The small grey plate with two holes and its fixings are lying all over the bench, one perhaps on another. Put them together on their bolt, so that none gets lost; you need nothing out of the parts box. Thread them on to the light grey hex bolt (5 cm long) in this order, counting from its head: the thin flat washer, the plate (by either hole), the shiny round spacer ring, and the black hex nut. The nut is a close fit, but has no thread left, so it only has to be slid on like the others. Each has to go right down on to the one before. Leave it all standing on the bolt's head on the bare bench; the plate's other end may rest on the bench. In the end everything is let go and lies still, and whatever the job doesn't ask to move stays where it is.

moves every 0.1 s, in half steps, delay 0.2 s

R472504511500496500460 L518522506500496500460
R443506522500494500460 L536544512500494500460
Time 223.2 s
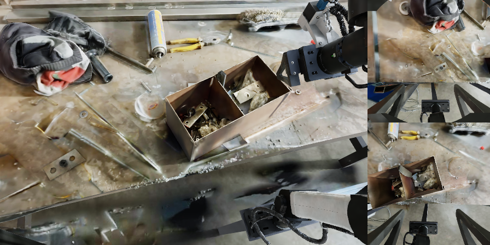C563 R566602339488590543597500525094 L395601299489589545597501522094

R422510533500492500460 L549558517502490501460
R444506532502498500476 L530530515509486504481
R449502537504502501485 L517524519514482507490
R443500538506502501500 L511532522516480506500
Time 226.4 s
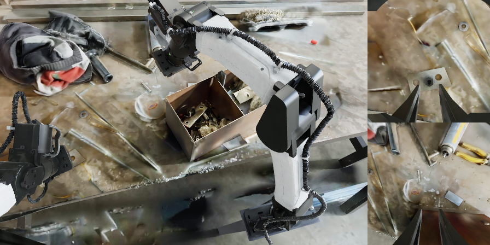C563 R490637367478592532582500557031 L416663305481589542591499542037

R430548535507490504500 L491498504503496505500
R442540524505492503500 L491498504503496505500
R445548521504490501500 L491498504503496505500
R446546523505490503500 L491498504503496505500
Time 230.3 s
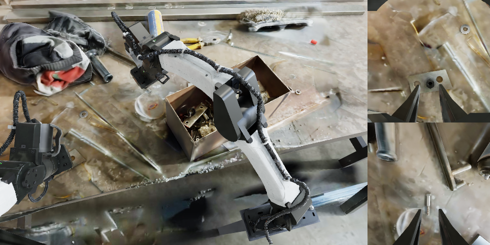C563 R471664377475592531577499564031 L415663306479588542590500544037

L502512500
L502520500500498500500
L502526500
L501532498
L501534496500496500500
L502536491
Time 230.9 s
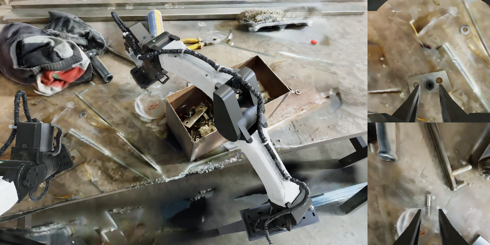C563 R471664377475592531576499565031 L415664307479588543590500544037

L502534491
L502534491
L500530492
L500528490
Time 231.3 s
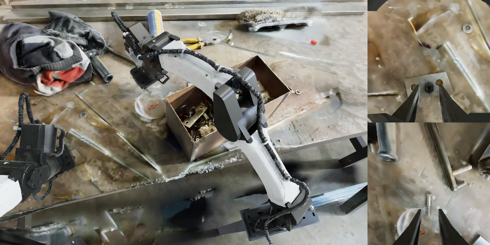C563 R471664377475592531576499565031 L415666307479588543589500545037

L500524490
L499520488
L499520488
L499520486
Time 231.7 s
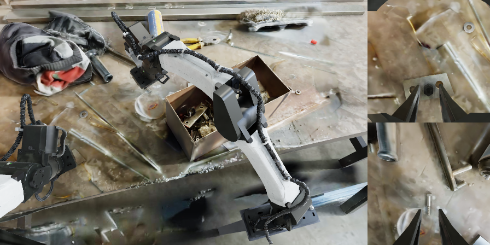C563 R471664377475592531576499565031 L415667308479587544589500545037

L499520486
L499520486
L501520485
L499520486
L499518486
L500514490
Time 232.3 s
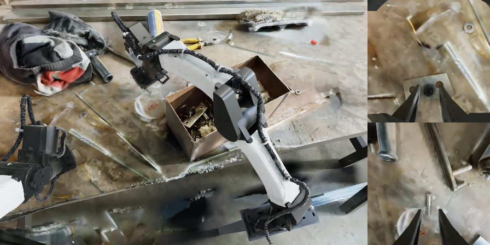C563 R471664377475592531576499565031 L415668307478587543589500545037

L500512492
L500512492
L500512492
L500512492
L500512492
L500510492
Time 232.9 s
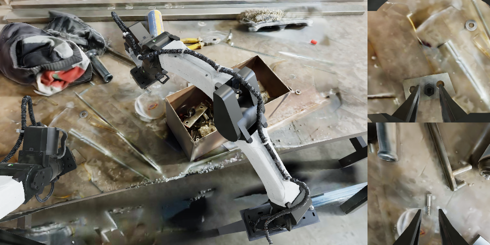C563 R471664377475592531576499565031 L415669307478588543589500545037

L501506496
hold
hold
hold
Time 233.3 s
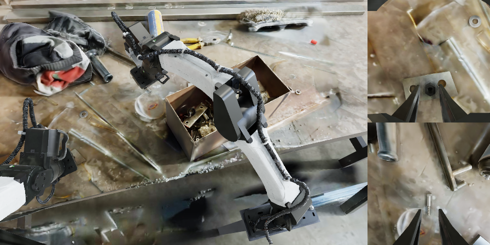C563 R471664377475592531576499565031 L415670306478588542589500545037

L500502500500500500495
L500502498500500500495
L500502498500500500492
L500500498500500500492
L500500500500500500492
L500500500500500500492
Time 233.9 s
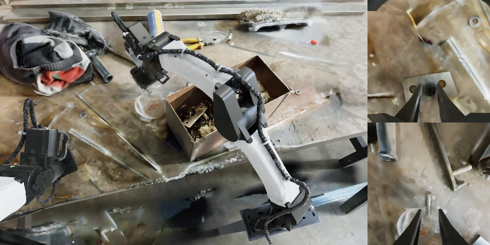C563 R471664377475592531576499565031 L415670306478588542589500546028

L500500500500500500492
L500500500500500500492
L500500500500500500492
L500500500500500500495
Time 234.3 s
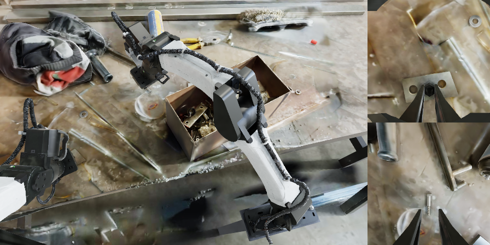C563 R471664377475592531576499565031 L415670306478588542589500546019

L500500500500500500495
L491468504500502500506
L480436509500504500500
L451416526500510500500
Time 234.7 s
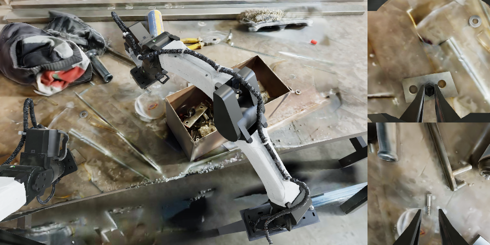C563 R471664377475592531576499565031 L415670306478588542589500546019

L428404542502516500500
L420438542500522498500
L434474532493528498500
L454504523491530496500
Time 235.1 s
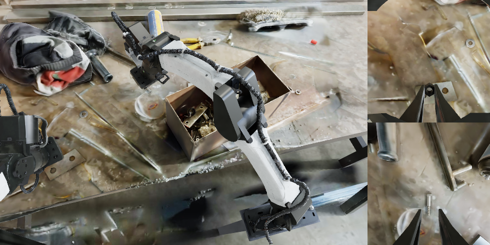C563 R471664377475592531576499565031 L405659312476586545588500547019

L476508520493528496500
L483502525499524496500
L485498532505520497500
L484498535508516498500
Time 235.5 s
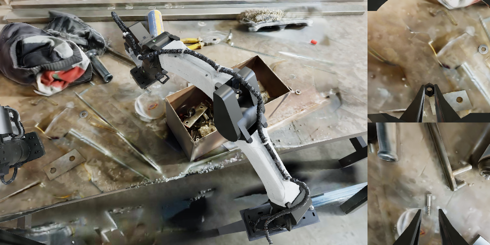C563 R471664377475592531576499565031 L396661313480589541591502541019

L484496537510514498500
L486490536510512498500
L488488536510512498500
L490488535512510499500
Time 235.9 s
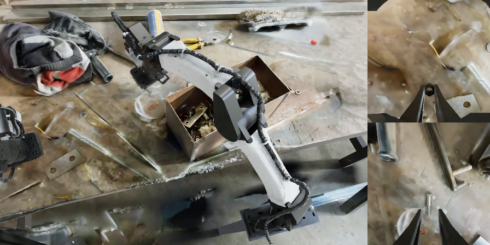C563 R471664377475592531576499565031 L394665315482590540593502537019

L491490533512510499500
L493494530512508499500
L496494526510508498500
L497492521507506496500
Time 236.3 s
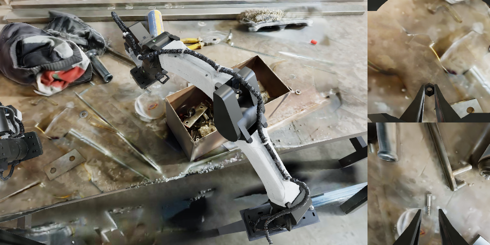C563 R471664377475592531576499565031 L392666317482589541594502535019

L498490517507506496500
L499488515505506497500
L497488515507506496500
L499488515505506497500
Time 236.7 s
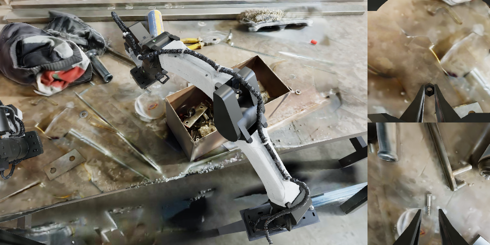C563 R471664377475592531576499565031 L392667318482589542594502535019

L499488515505506497500
L499488515505506497500
L499488515505506497500
L499488515505506497500
L499488515506506499500
L499488513506504499500
L500490510
L500492508
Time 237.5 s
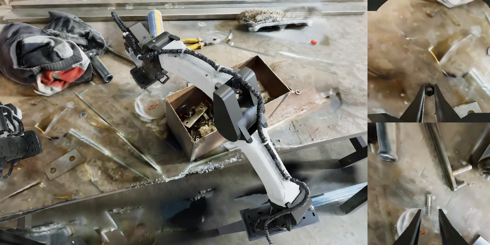C563 R471664377475592531576499565031 L392667318484589544594501533019

L498492507
L498492507
L498492507
L498492507
L498492507
L498492507
L498492507
L499496504
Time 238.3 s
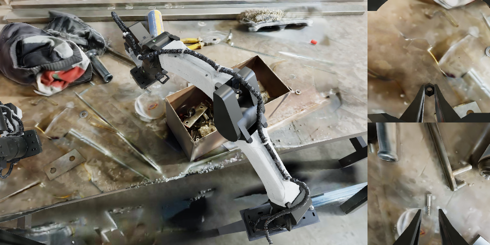C563 R471664377475592531576499565031 L392666319485588544595500532019

L499496502
hold
L500504502
L500510502
L500512502
L501518498
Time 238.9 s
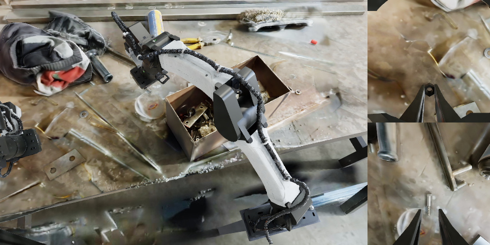C563 R471664377475592531576499565031 L392666319485588545595500532019

L503524495
L502524493
L504530489
L505534486
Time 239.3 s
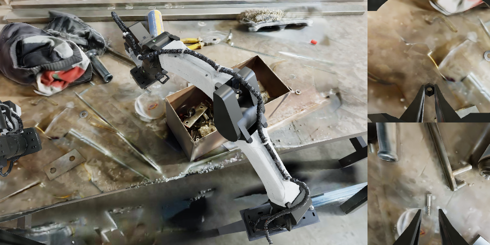C563 R471664377475592531576499565031 L391666321484587547595500532019

L506536484
L506534482
L506530482
L506526484
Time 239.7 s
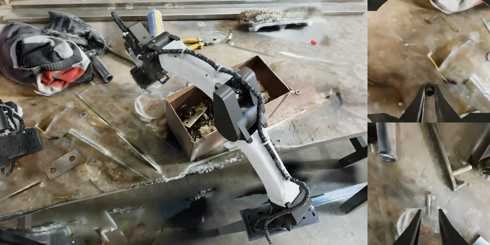C563 R471664377475592531576499565031 L391668322484587547595500532019

L506524484
L506524482
L508522482493500498500
L507522480493500498500
